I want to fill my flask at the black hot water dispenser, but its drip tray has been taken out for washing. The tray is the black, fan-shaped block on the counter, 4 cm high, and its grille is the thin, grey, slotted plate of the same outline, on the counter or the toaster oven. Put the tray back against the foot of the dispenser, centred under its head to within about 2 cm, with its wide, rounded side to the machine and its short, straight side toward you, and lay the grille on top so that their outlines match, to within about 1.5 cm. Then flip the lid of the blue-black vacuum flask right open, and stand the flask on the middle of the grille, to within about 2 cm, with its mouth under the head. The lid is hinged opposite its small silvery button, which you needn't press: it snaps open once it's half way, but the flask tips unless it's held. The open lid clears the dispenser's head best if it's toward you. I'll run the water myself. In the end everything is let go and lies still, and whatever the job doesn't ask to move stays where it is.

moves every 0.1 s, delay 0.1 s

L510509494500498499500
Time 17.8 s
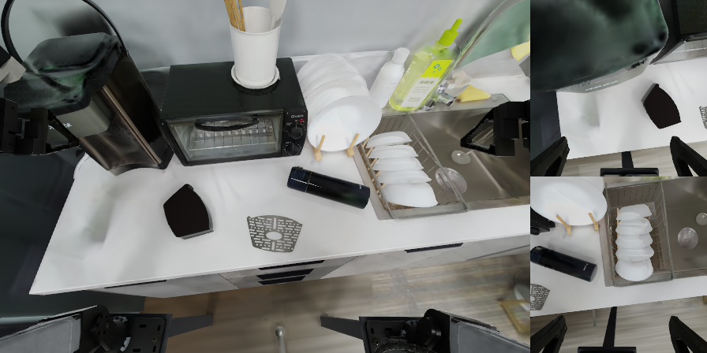C558 R586563305501588548600500498093 L410564308501589546600499499093

L520518487499497499500
L526523481499495499500
L528519480502493499500
L525519483503490499500
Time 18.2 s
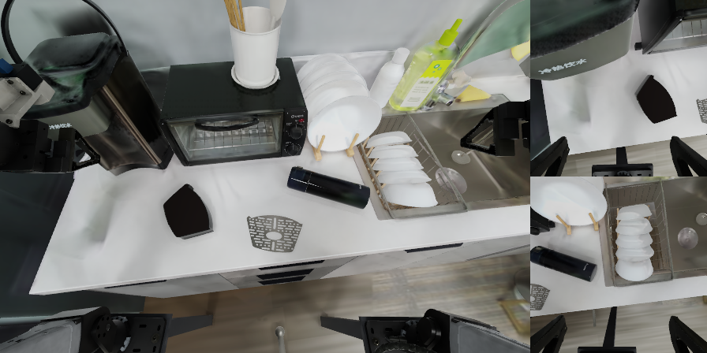C558 R586563305501588548600500498093 L417572303503591542600497499093

L523520485503489498500
L521523487502488498500
L521524488502487498500
L521524489502487498500
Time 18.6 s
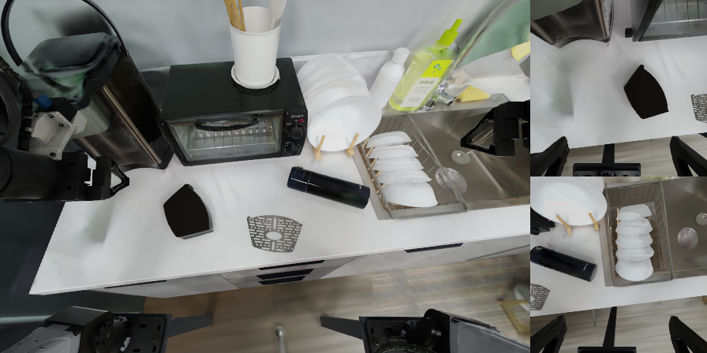C558 R586563305501588548600500498093 L427580297502591542600496502093

L520525491502486498500
L518527493502486498500
L517528494503486498500
L517530495503486497500
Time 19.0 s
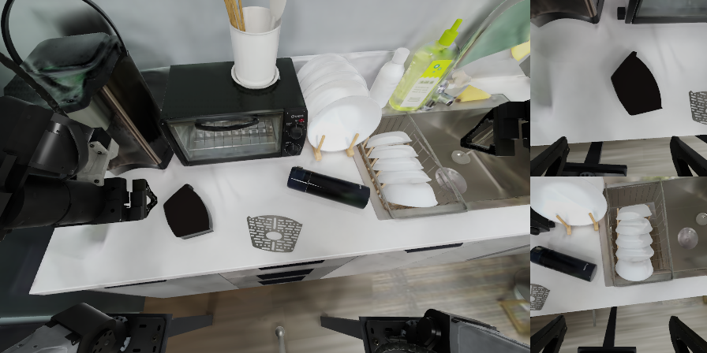C558 R586563305501588548600500498093 L436591292501592540600496509093

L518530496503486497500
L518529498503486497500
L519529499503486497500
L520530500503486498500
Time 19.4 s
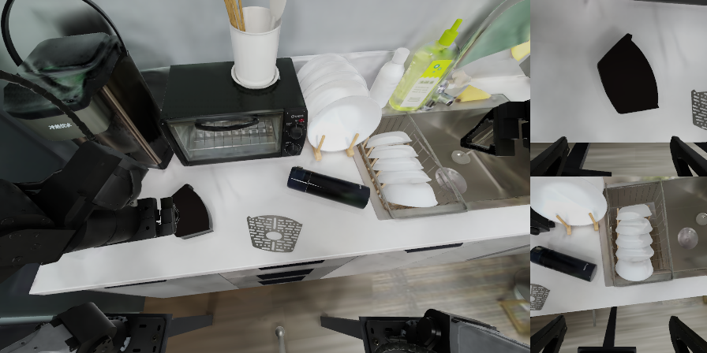C558 R586563305501588548600500498093 L443603289499592539599494516093

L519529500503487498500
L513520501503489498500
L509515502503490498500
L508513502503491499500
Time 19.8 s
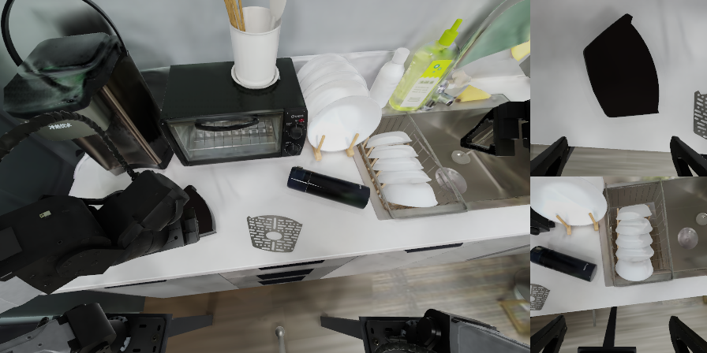C558 R586563305501588548600500498093 L449612287498592538597492524093

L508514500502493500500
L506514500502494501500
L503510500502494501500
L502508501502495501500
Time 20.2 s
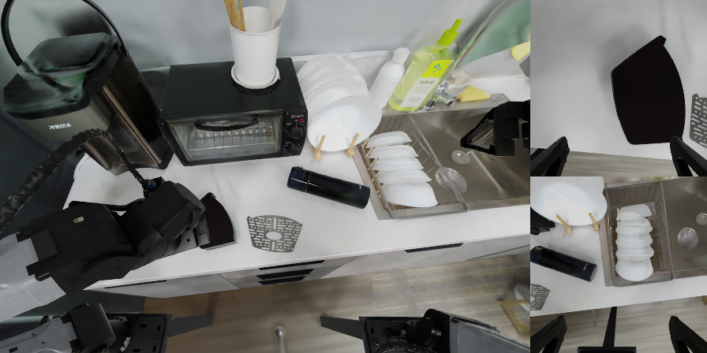C558 R586563305501588548600500498093 L453617287498592539596490528093

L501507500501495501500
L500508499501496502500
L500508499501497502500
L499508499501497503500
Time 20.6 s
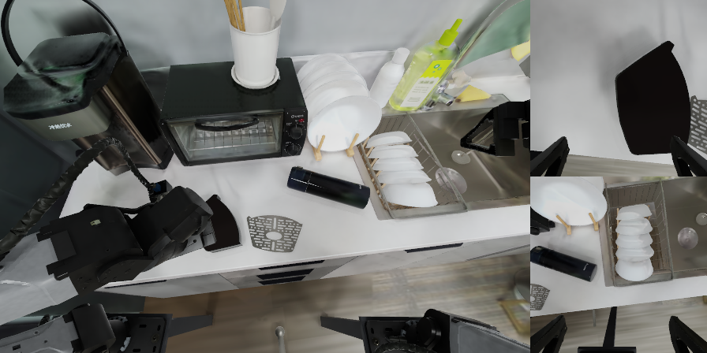C558 R586563305501588548600500498093 L455619287499592539595489530093

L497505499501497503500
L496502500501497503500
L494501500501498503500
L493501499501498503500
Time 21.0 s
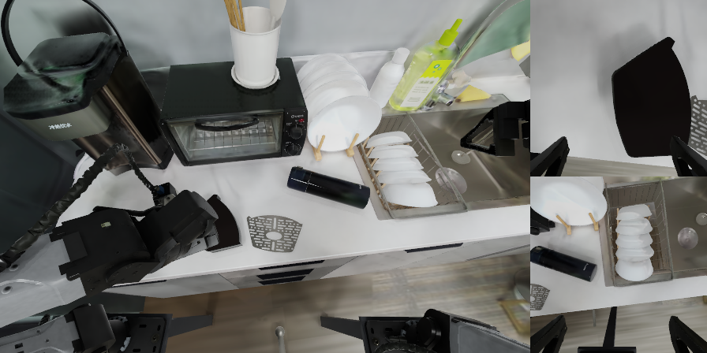C558 R586563305501588548600500498093 L456621287499592539594488532093

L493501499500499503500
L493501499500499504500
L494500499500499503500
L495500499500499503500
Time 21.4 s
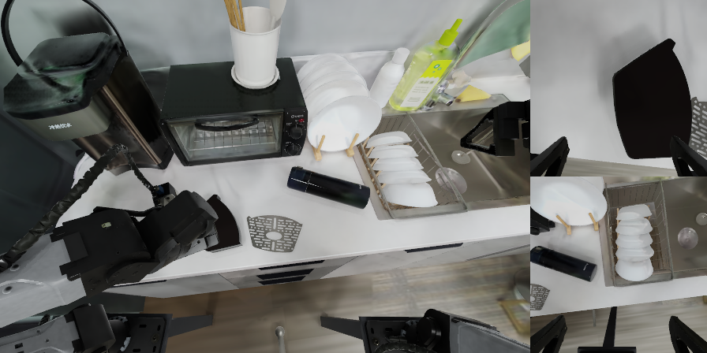C558 R586563305501588548600500498093 L456621287498592540594488532093

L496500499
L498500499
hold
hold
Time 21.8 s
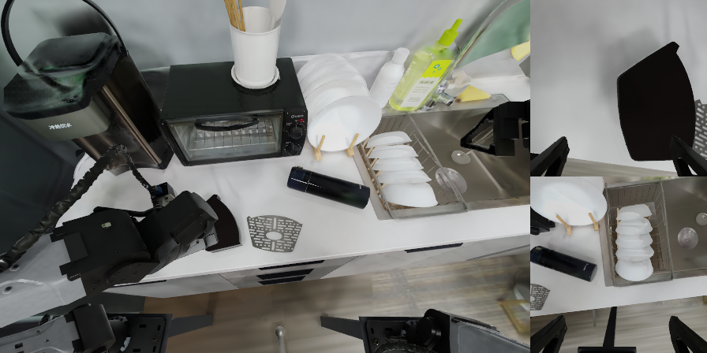C558 R586563305501588548600500498093 L455621287496591540594490533093

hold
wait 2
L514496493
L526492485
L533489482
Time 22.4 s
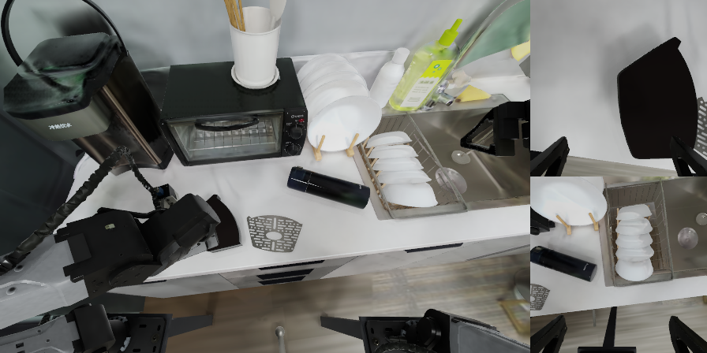C558 R586563305501588548600500498093 L457621285495592539595491531093

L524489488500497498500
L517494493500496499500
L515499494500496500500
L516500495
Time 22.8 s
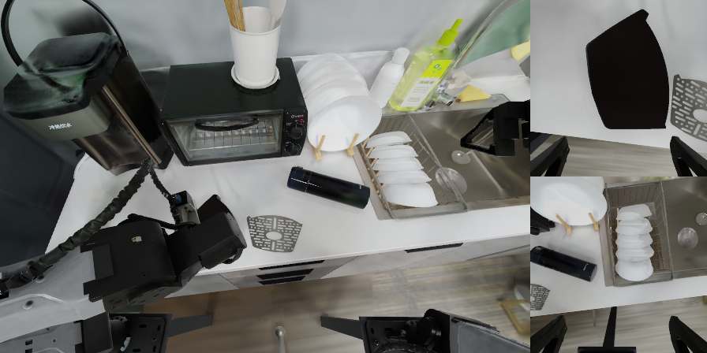C558 R586563305501588548600500498093 L466619281497592539595490530093

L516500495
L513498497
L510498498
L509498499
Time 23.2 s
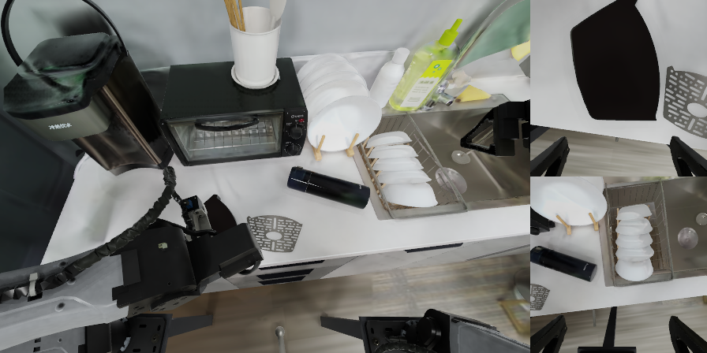C558 R586563305501588548600500498093 L471620279496592539595491531093

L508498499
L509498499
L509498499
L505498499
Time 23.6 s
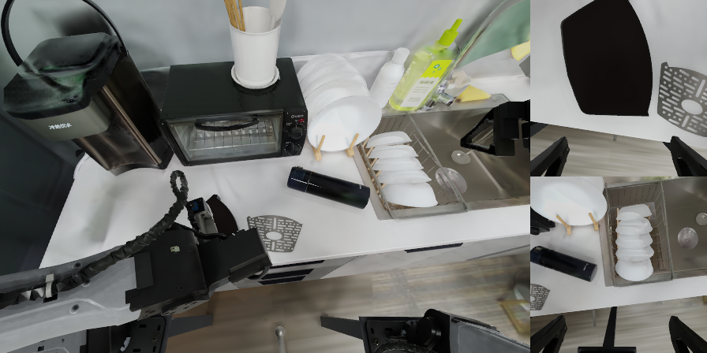C558 R586563305501588548600500498093 L474620278496592539594491532093

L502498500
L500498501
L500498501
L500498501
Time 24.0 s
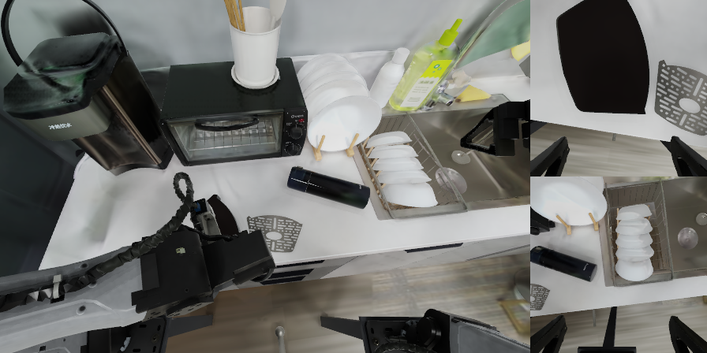C558 R586563305501588548600500498093 L475620278496592539594490532093

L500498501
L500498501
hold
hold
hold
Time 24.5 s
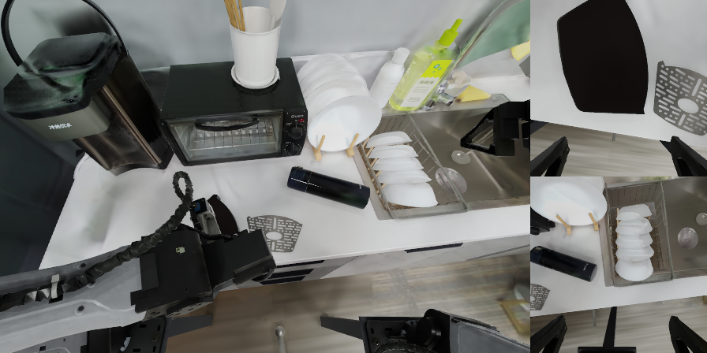C558 R586563305501588548600500498093 L475619278496592540594490532093

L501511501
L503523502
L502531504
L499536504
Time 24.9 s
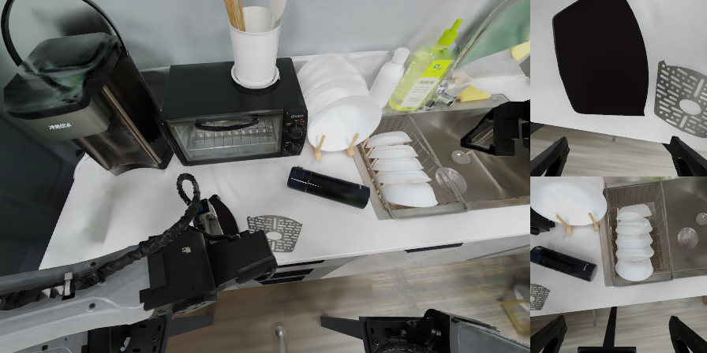C558 R586563305501588548600500498093 L475622278495592539594491532093

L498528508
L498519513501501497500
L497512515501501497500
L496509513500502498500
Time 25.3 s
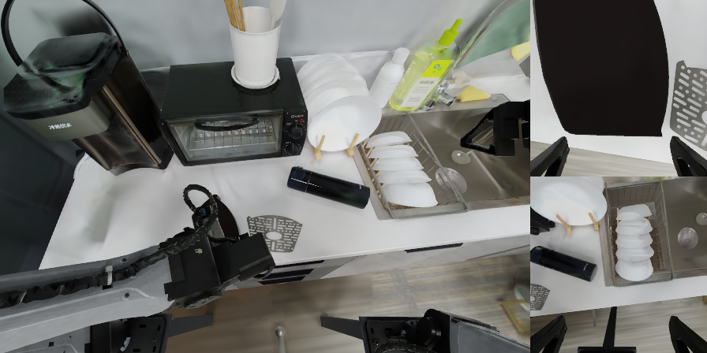C558 R586563305501588548600500498093 L474630280494592539594492534093

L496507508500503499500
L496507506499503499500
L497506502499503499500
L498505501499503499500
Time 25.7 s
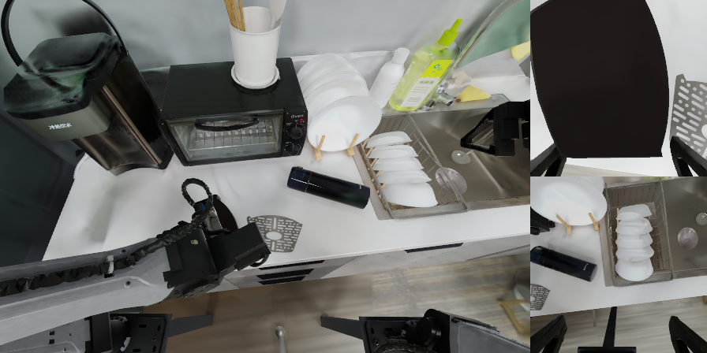C558 R586563305501588548600500498093 L473631283495591540594490534093

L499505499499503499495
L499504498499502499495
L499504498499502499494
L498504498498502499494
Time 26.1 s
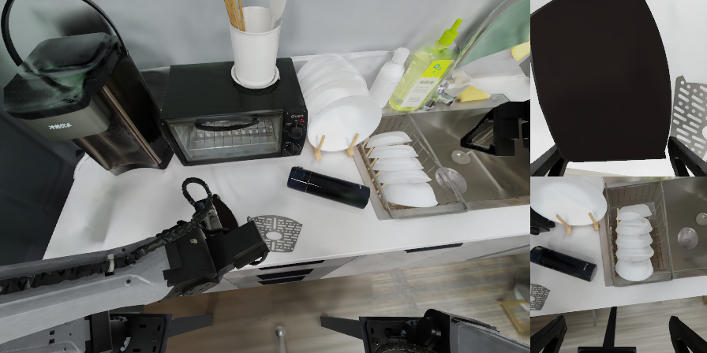C558 R586563305501588548600500498093 L473631284495591541594490533088

L499503498498502499494
L499502498498501499494
L500502498498500499495
L500502498498500499495
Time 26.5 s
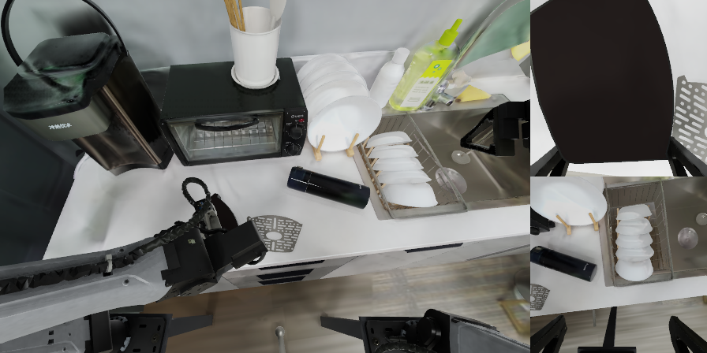C558 R586563305501588548600500498093 L473632284496591541594490531086

L500494498499500499507
L499487497
L499475498
L499464499
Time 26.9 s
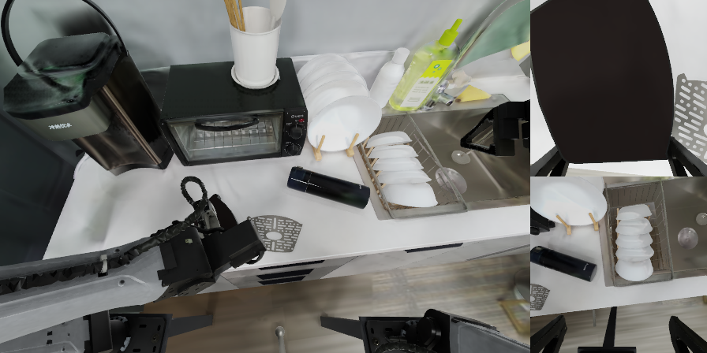C558 R586563305501588548600500498093 L472631283497592539595490531086

L502467502
L502475503
L498487502
L498491502
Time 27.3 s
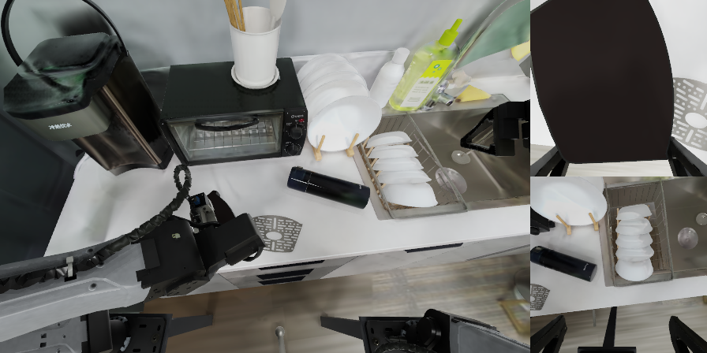C558 R586563305501588548600500498093 L473624282498592538594489531086

L501491503
L502491504
L502491505
L502493504
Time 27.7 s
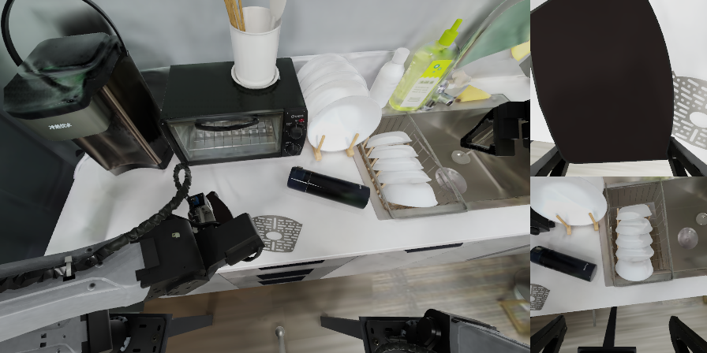C558 R586563305501588548600500498093 L472624282497593537595490531086

L501495504
L500497503
L499498502
L500498501
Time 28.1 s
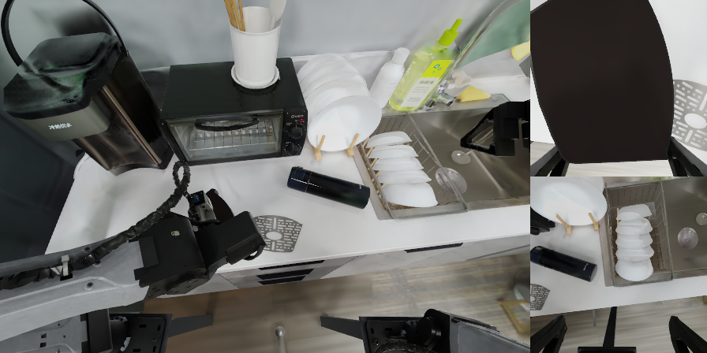C558 R586563305501588548600500498093 L472623283497592539595490531086

hold
hold
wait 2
L485500503499494500500
L471500506499488500500
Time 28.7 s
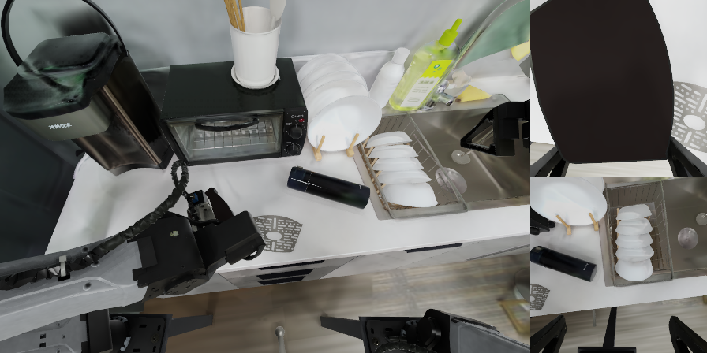C558 R586563305501588548600500498093 L472622283497592540594490532086

L460501506499484500500
L451506504498483502500
L449509502497483503500
L450509502497483503500
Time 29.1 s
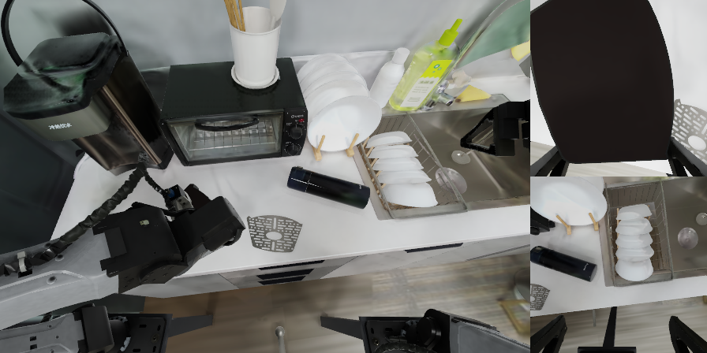C558 R586563305501588548600500498093 L462620287493591540588487546086

L451507503498483503500
L452506503498483503500
L454507502497484503500
L455507501497481503500
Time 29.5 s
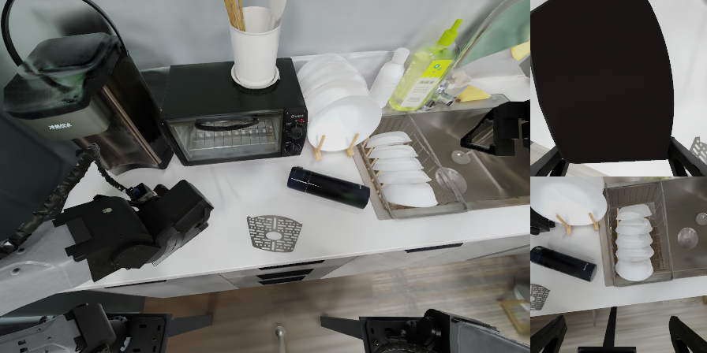C558 R586563305501588548600500498093 L447620290485591538576486563086

L457507500496479502500
L462507499496477502500
L467507498496476502500
L473507497497475501500
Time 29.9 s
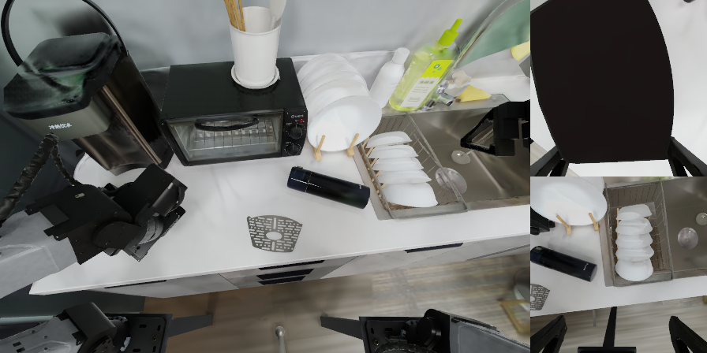C558 R586563305501588548600500498093 L435620292476591533559487579086

L476506498497474501500
L479505499497473501500
L480504499498472501500
L480507498497472500500
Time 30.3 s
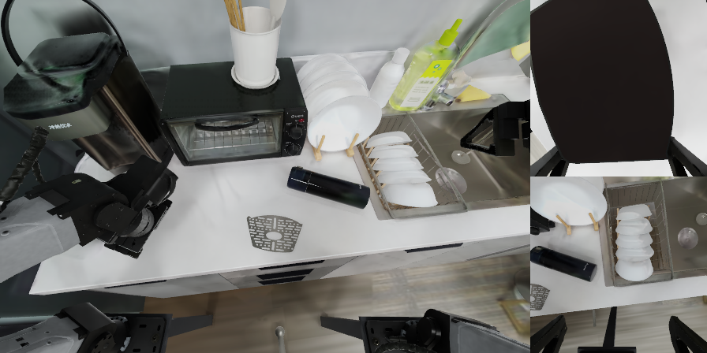C558 R586563305501588548600500498093 L428620293469592524536488592086

L479509497497471500500
L484516496497478501500
L491521495497485501500
L495523495497491501500
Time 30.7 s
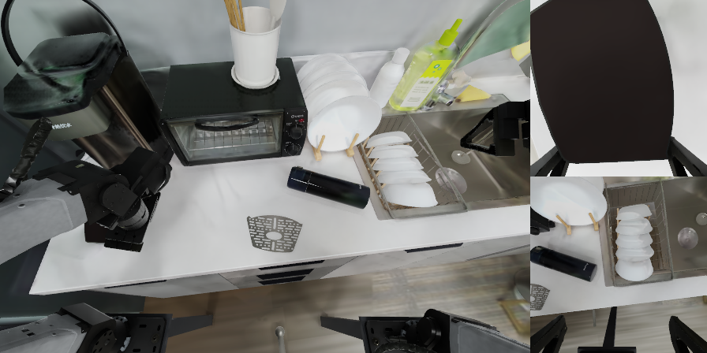C558 R586563305501588548600500498093 L422622294464592516512488599086

L495520495497495500500
L495520494497497501500
L496519494497498501500
L497520493496499501500
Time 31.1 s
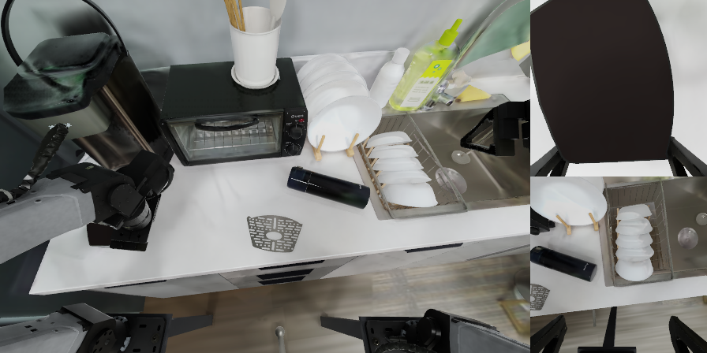C558 R586563305501588548600500498093 L422625295464592515506487599086

L497519493496499501500
L497519493496499501500
L497519493496499501500
L497517493496500501500
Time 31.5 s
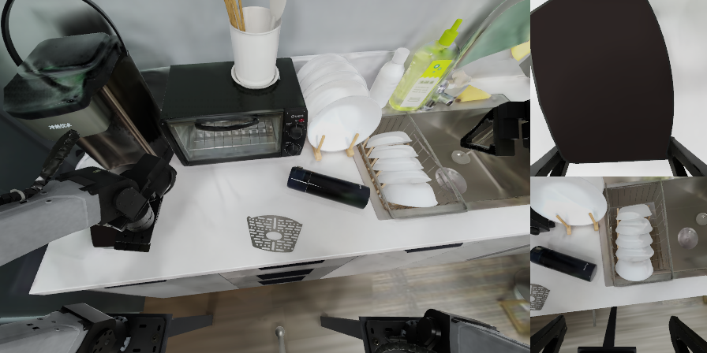C558 R586563305501588548600500498093 L422628295464592515506487599086

L497514492496500501500
L497512492496500501500
L497511492495500501514
L497511491495500501507
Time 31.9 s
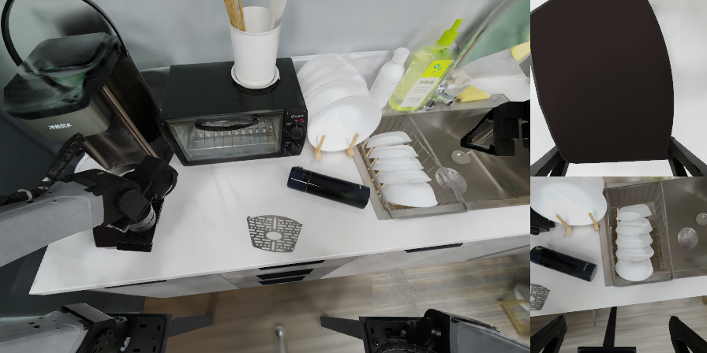C558 R586563305501588548600500498093 L422629295464592515505486599087

L496511490495500501505
L497509491496500501500
L498506494497500500500
L499503497
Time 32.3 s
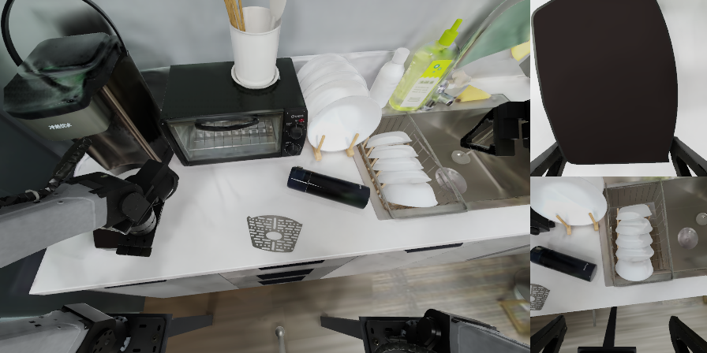C558 R586563305501588548600500498093 L421632293463592512506489599092

hold
hold
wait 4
L511490502
L520479504
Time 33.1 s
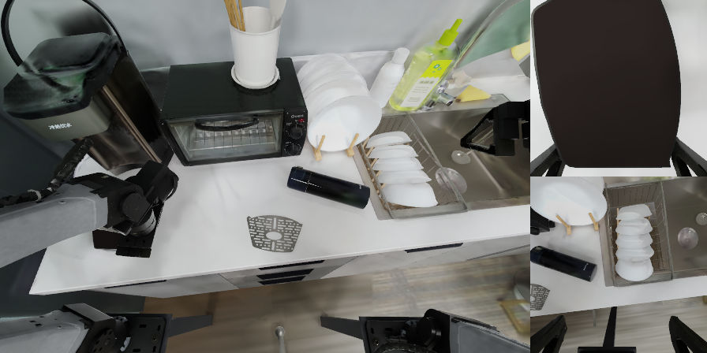C558 R586563305501588548600500498093 L421632293463592511505490599092

L524465506499505500500
L524456505500509500500
L519466499499514501500
L515476495498520502500
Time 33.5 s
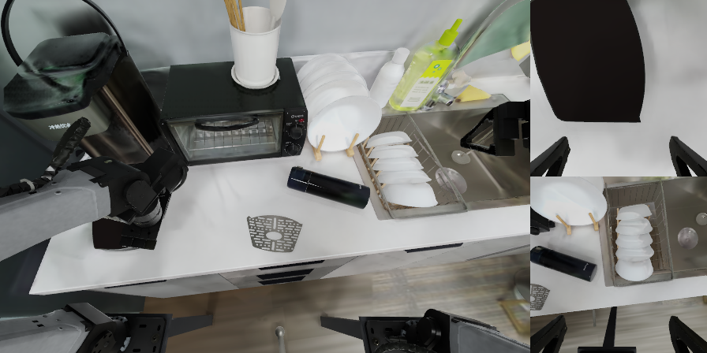C558 R586563305501588548600500498093 L428624296464592515512489599092

L514485495498524503500
L515489498499527503500
L516491500500528503496
L515494501501529503500
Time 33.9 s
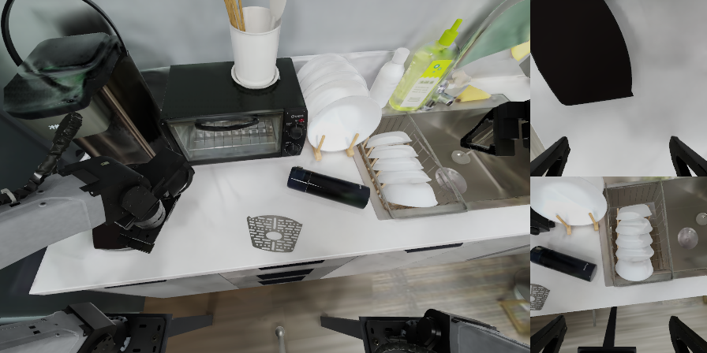C558 R586563305501588548600500498093 L433620295467592520534491594091

L516495504502529502500
L517496505503530502500
L519496507503530502500
L521496507504530501500
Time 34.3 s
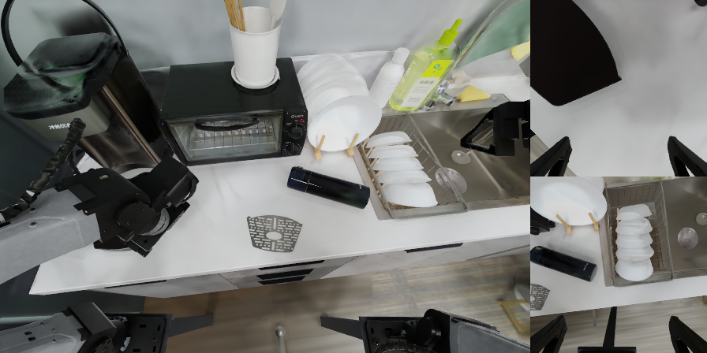C558 R586563305501588548600500498093 L437620294472592527559494581089

L522496508504530501495
L523496508504530500495
L525495508504530500500
L527496508504531499500
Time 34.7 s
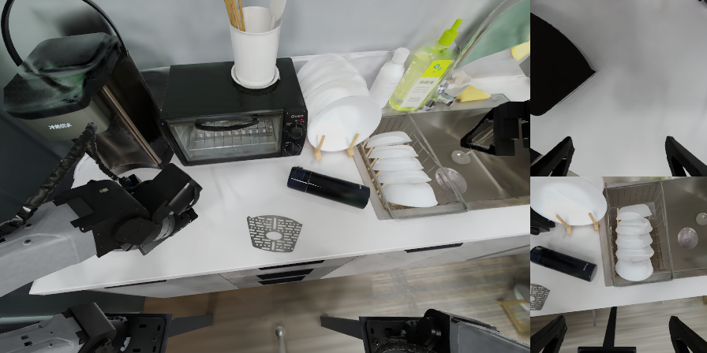C558 R586563305501588548600500498093 L442621294478591534579496561084

L528496507504531499500
L529496507504531499500
L531495507505531498500
L532495508505531498500
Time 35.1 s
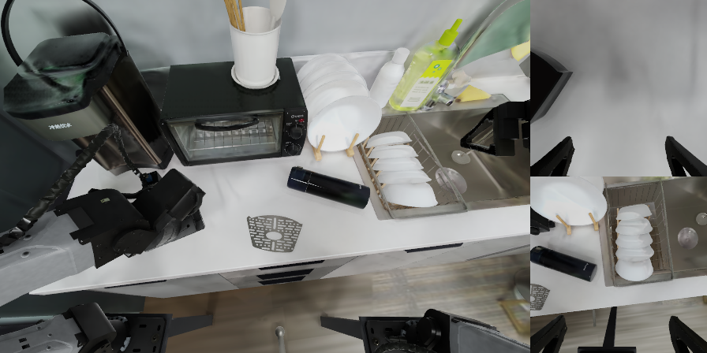C558 R586563305501588548600500498093 L447622294487591538593498536084

L533495508505531497495
L534495508505531497495
L535495508505531497495
L536495507505531497500
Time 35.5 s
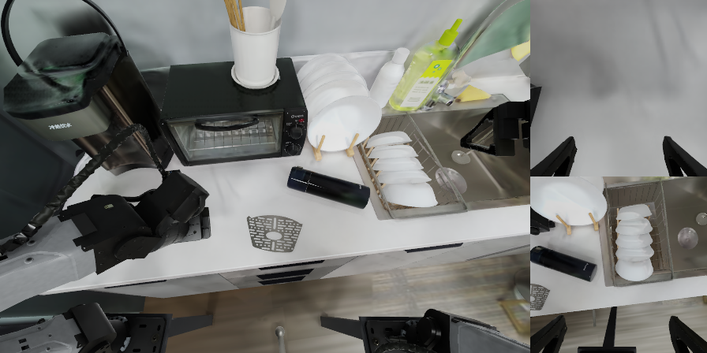C558 R586563305501588548600500498093 L454623295498591541600498508080

L537496507505531497500
L538498507505532497500
L538499507505532497500
L539498507505532497500
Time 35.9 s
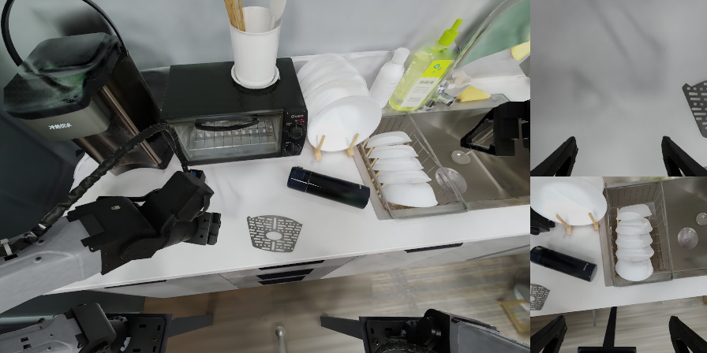C558 R586563305501588548600500498093 L461623295510591540598498480078

L540497506505532496500
L541496506506532496500
L543493508506532495495
L545491509507532494495
